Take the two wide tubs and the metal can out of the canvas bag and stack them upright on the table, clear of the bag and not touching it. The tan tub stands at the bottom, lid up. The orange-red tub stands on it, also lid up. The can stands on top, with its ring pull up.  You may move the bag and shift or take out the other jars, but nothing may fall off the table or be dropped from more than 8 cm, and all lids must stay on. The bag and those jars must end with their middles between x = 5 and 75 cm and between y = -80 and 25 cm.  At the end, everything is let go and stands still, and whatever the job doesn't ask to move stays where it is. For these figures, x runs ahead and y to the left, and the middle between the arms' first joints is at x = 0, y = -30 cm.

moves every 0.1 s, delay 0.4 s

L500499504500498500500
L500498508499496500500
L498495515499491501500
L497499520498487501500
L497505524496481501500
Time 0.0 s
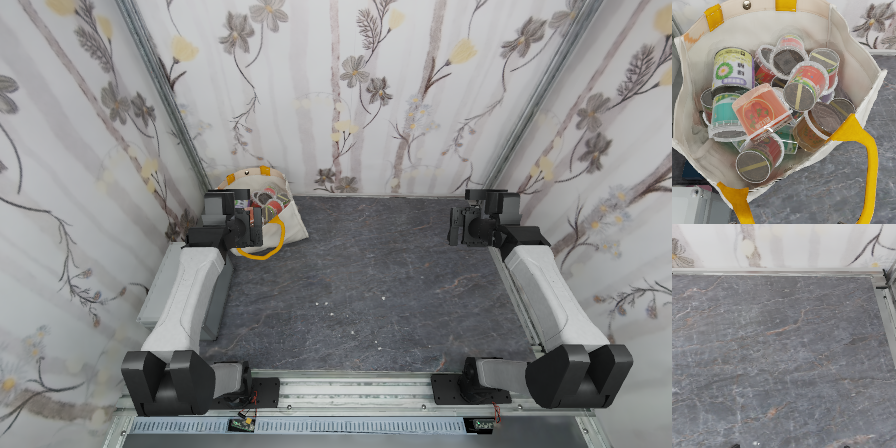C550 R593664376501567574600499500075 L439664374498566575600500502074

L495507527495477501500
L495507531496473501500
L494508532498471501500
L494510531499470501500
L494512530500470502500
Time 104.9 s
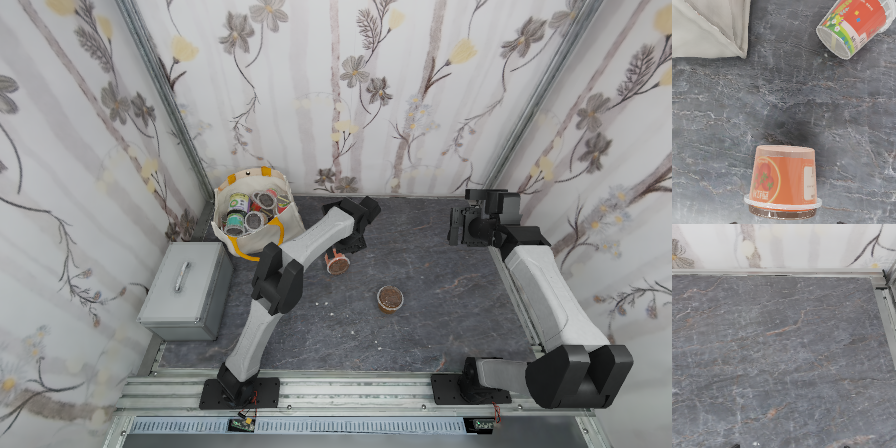C550 R593663376501567574600499500074 L507696381478589539592507538073

L498486517507497496500
L499483516507498496500
L499483515507498496500
L499483514507498496500
L499483514506498496500
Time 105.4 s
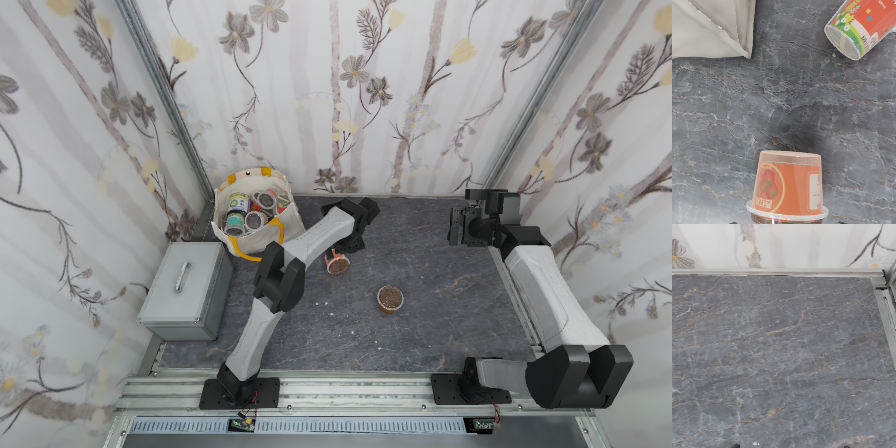C550 R593663376501567574600499500074 L506697382476589538592508539073

L499483514506498496500
L499483514506498496500
L499483514506498496500
L499483514506498496500
L499483514506498496500
L499484512506498496500
L500487509505499497500
L501489504503500498500
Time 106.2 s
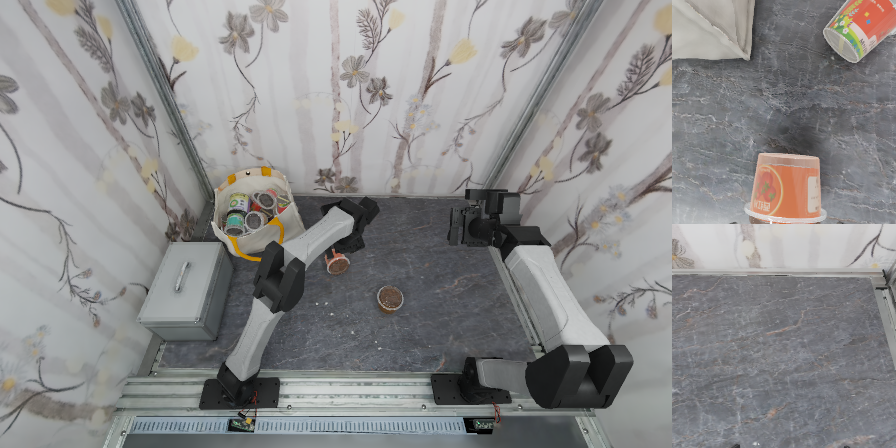C550 R593663376501567574600499500074 L506697382477589538592507539073

L501489502503500499500
L501489502503500499500
L501490502503500499500
L501490502503500498500
L501490501
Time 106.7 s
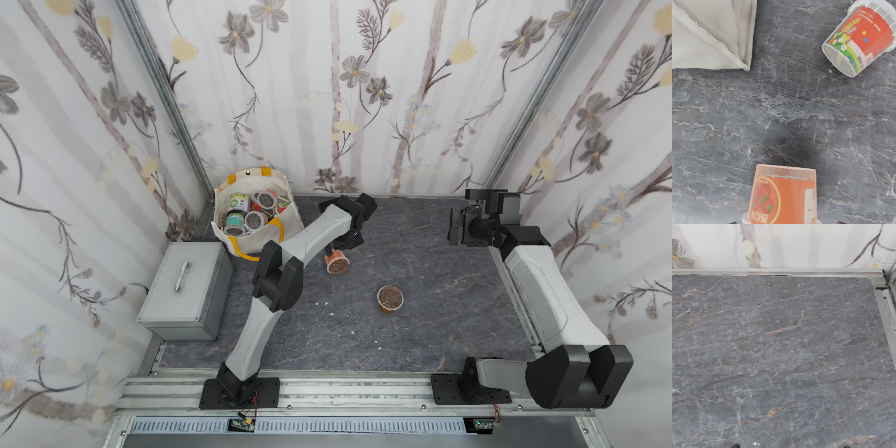C550 R593663376501567574600499500074 L505696385478589541591504541073

L502490501
L501491500
L501491500
L501491500
L501491500
L501491500
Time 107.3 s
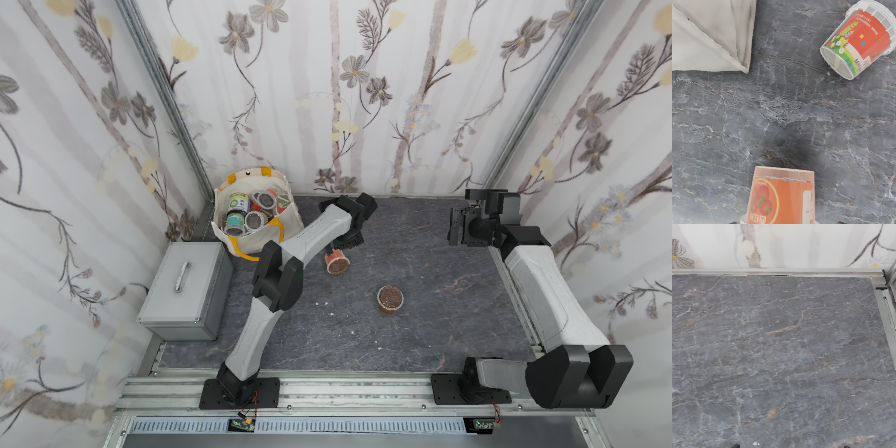C550 R593663376501567574600499500074 L505696385478588541591504541073

L501491500
L500491500
L500491499
L499491500
L498491501503501498500
L497501502504502498500
L493512501503503500500
L488523498500504503500
L486528497499505504500
L487520496499504504500
L488514496499504503500
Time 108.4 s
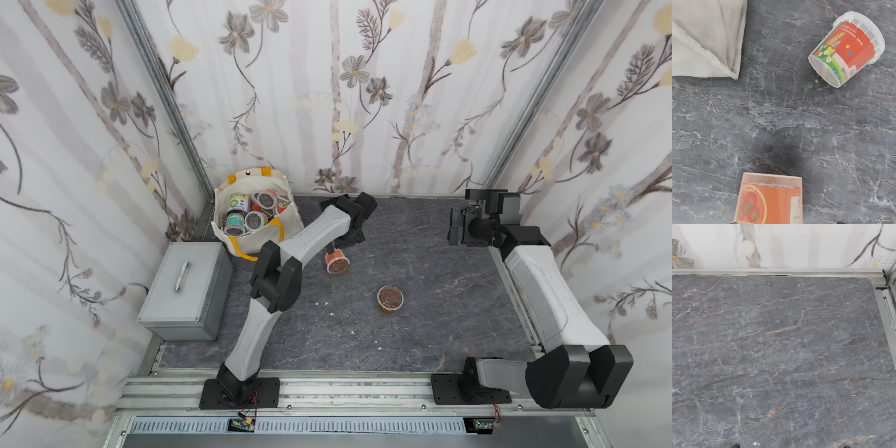C550 R593663376501567574600499500074 L507696388482587547591497540073

L492509498501504502500
L492511497500504502500
L492511495499503502500
L492509495499503502500
L493507496499503502500
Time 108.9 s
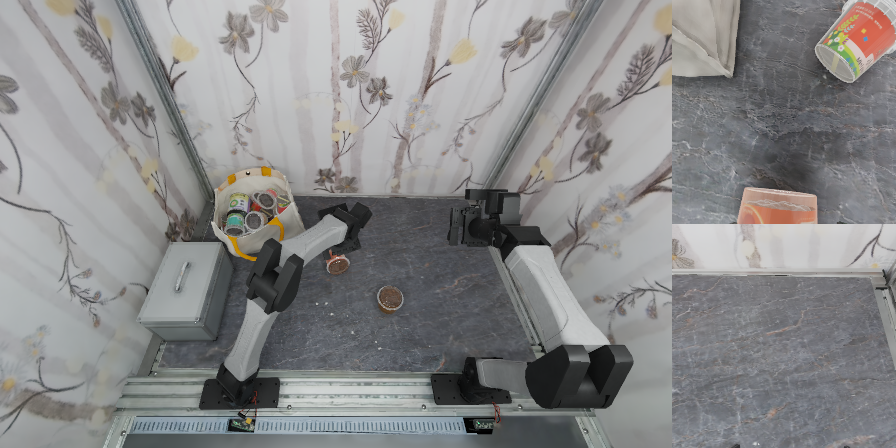C550 R593663376501567574600499500074 L505706389482585549593499537073

L493505496499502502500
L493505496
L493507495498502502500
L493507494497501502500
L494506495497501502500
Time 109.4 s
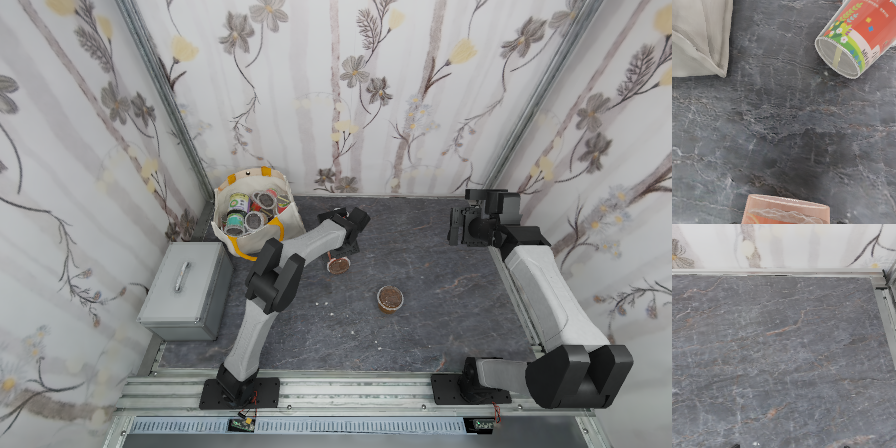C550 R593663376501567574600499500074 L504710389482585549594499535073

L494505495498501502500
L494505495498501502500
L494505495498501502500
L494505495498501502500
L494505495498501502500
L495503496
L497500498
L499499499
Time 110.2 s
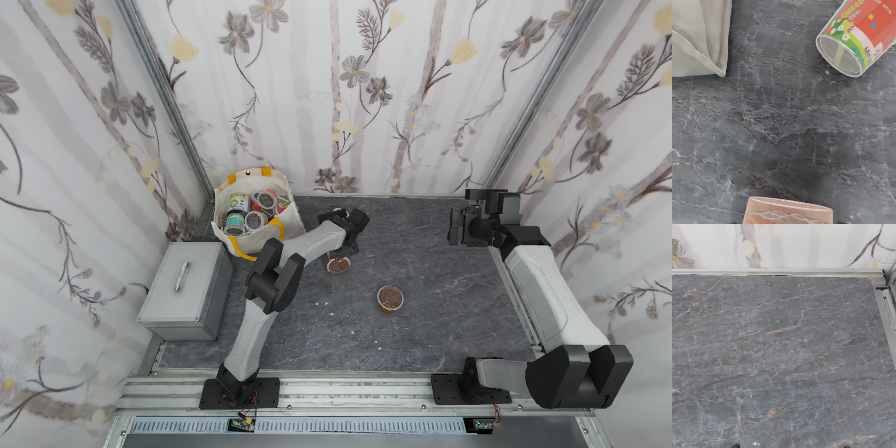C550 R593663376501567574600499500074 L503712389482585549594500534073

hold
L500498500
L500498500
L500498500
L500498500
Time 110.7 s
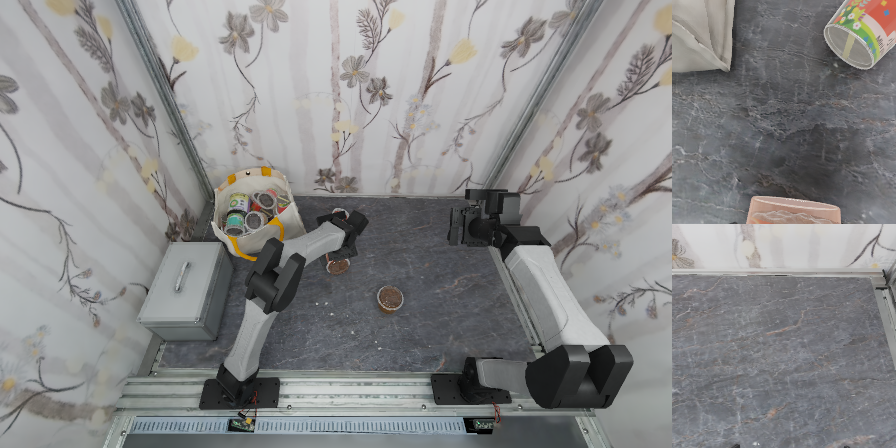C550 R593663376501567574600499500074 L502713388481586548594502534073

L500498500
L500498500
L500498500
L500498500
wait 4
L501499500500500500476
L501499500500500500476
L501499500500500500486
L501499500500500500487
L501499500500500500487
hold
hold
hold
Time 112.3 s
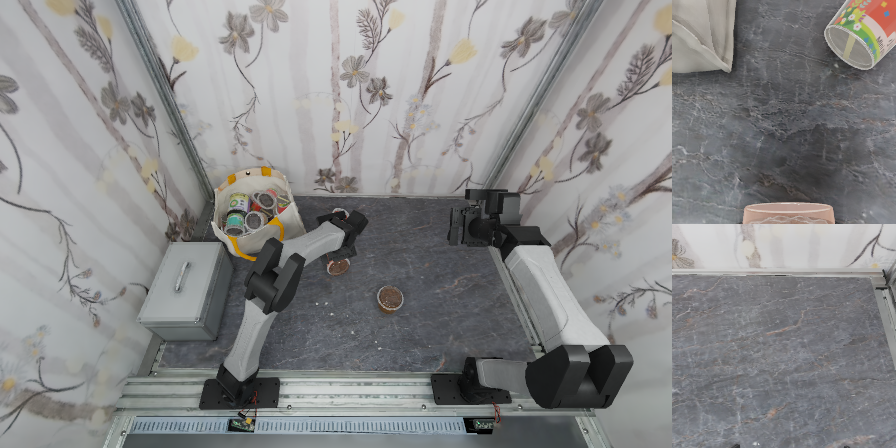C550 R593663376501567574600499500074 L502713388481586548594502534064

hold
hold
L501499501
L501499501
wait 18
L503490503501500499490
L505481506502500498490
L507470505501500497490
L507464502500500496490
L508460498499499493490
L510458495497499490490
L514460491495498485490
L519464490494496480490
L521471486491495477490
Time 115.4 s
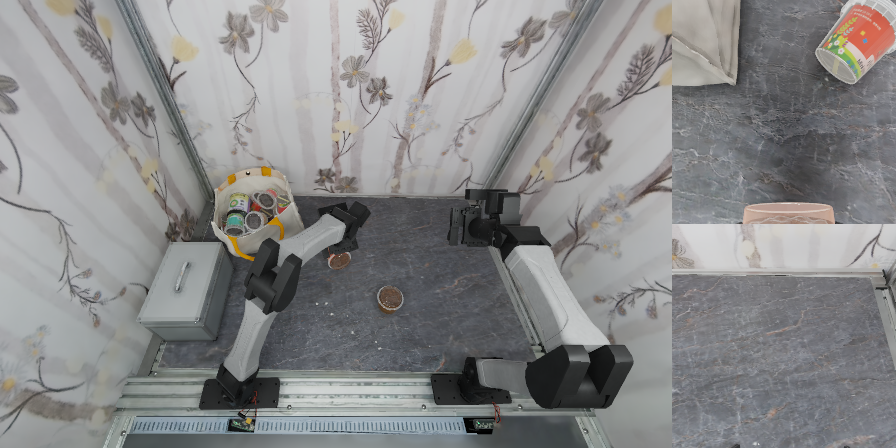C550 R593663376501567574600499500074 L503702388481586547594502534064

L523477483488495475490
L525480482486495474490
L526479481486494473490
L527481480484494474490
L528482478483494474490
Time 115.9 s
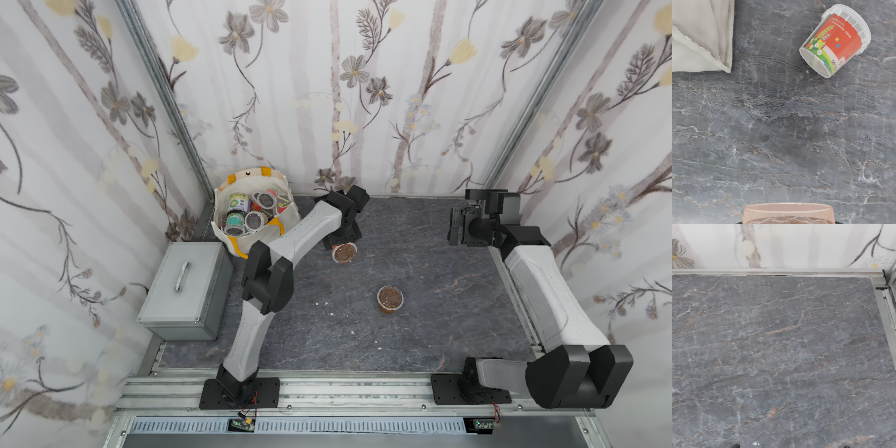C550 R593663376501567574600499500074 L508689384496592539592488537064

L530489477481495476490
L531496476479495478490
L533497473477496480490
L535499472476496480490
L536503472474496482490
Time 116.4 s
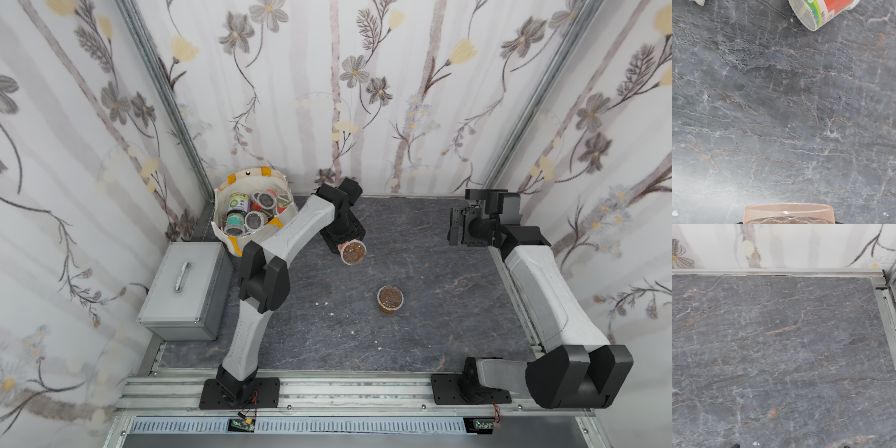C550 R593663376501567574600499500074 L516684378519596523583472548064

L535508471472496483490
L534511471470496485490
L535511470470496485490
L536511469469497486490
L536511468468498487490
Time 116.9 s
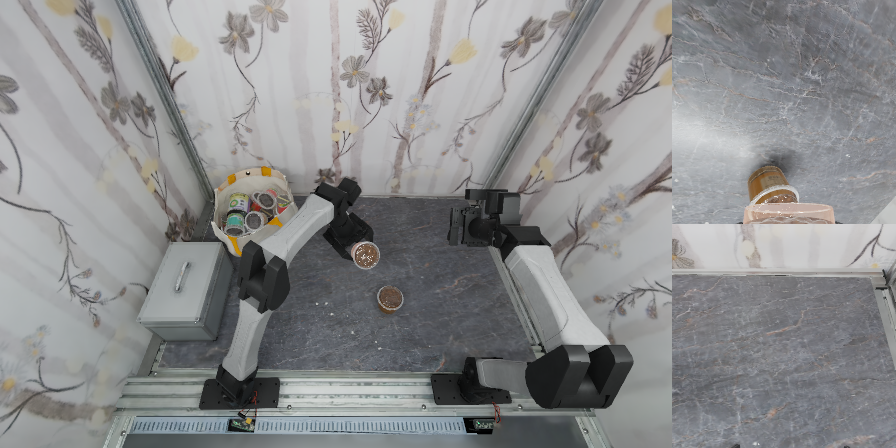C550 R593663376501567574600499500074 L525680370540592503574466559064

L535515468467499488490
L533516470467499489490
L524514477473499492490
L521518479474499495490
L518523481475499498490
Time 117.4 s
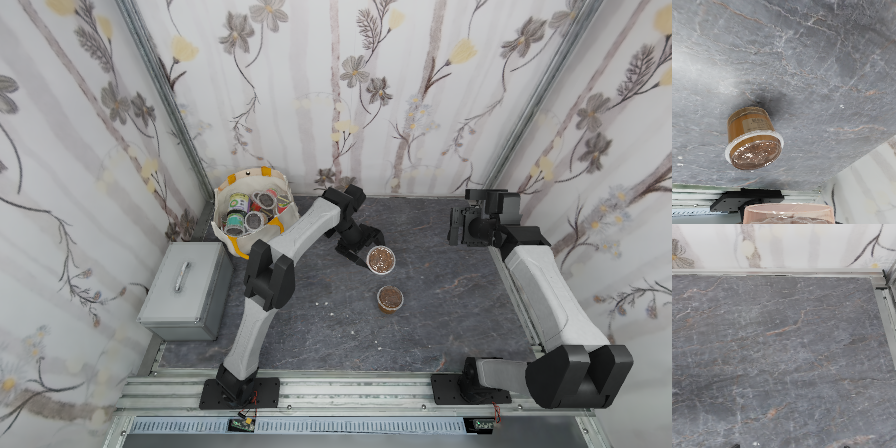C550 R593663376501567574600499500074 L537678361555581480566472570064

L516526483476499500490
L514528485479499501490
L510526487482499502490
L508524488483500503490
L507526489484500503490
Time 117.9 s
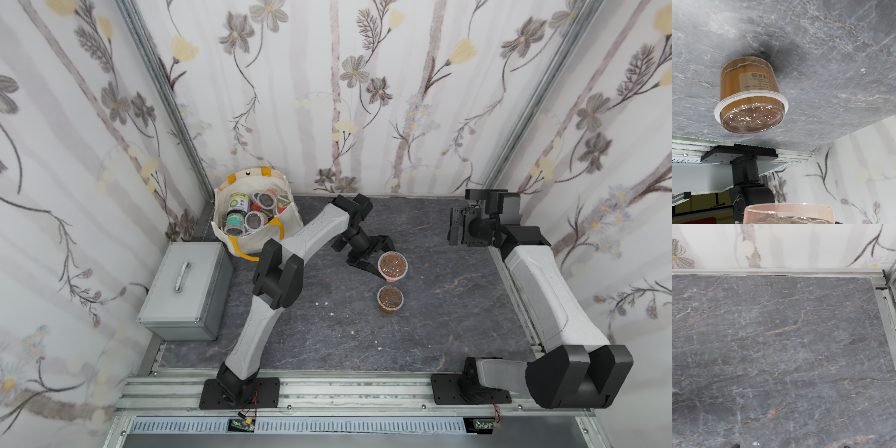C550 R593663376501567574600499500074 L544679355562570464563483576064

L507527491486500504490
L506524493488500503490
L506521493490500503490
L506518495491500502490
L505515495492500501490
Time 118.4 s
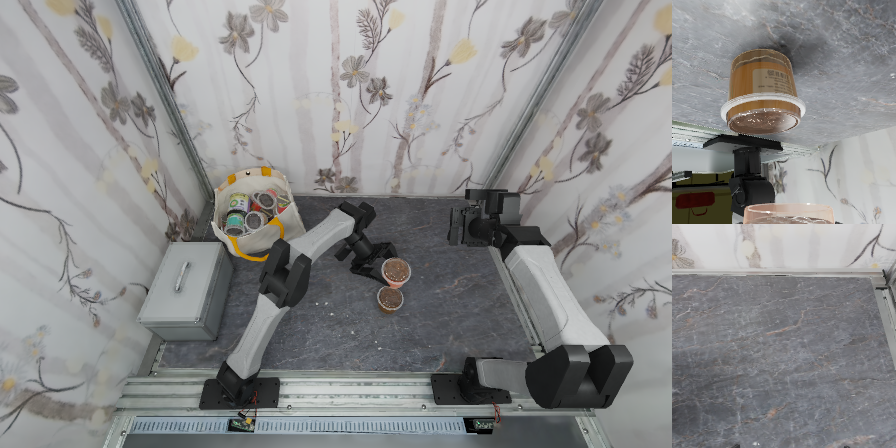C550 R593663376501567574600499500074 L546683353561567457563493577064

L505514495492500501490
L505514495492500501490
L505514495493500501490
L505514495493500501490
L505514495492500501490
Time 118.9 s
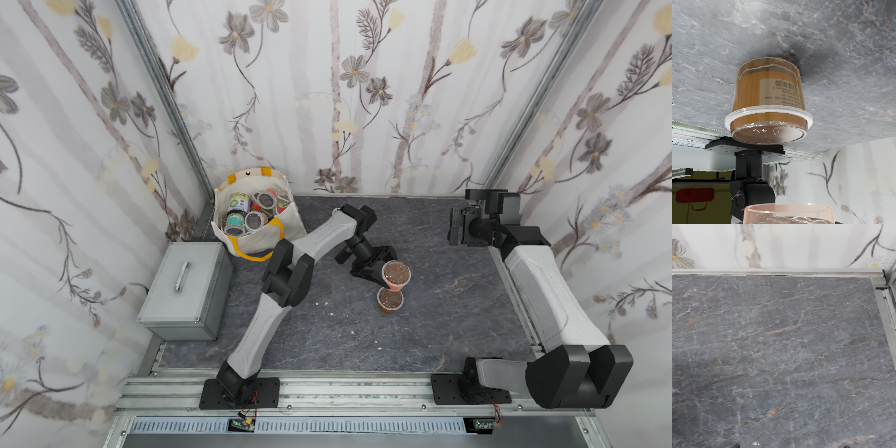C550 R593663376501567574600499500074 L546685353560567455563496578064

L505514494492500501490
L505514495493500501490
L505514495493500501490
L505514494493500501490
L504514494493500501490
L504514494492500501490
L504514494492500501490
L504514494492500501490
L504514494493500501490
L504514494493500501490
L503514494493501501490
L503513495494501501490
L503513496494500501490
L503510496495500500490
L502509496495500500490
L502509496495500501490
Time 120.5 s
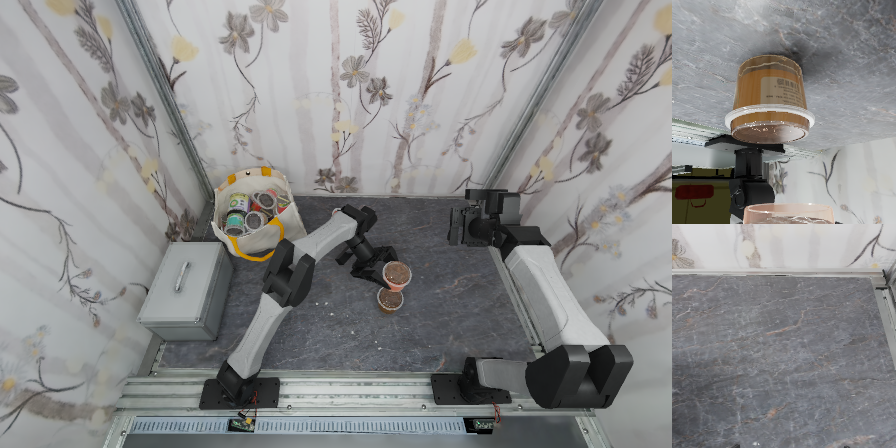C550 R593663376501567574600499500074 L546686353559566454563498578064

L502509496495501501490
L502509496495501501490
L503510494496501499490
L504510492495501498490
L502517489495501499490
L499523486494501500490
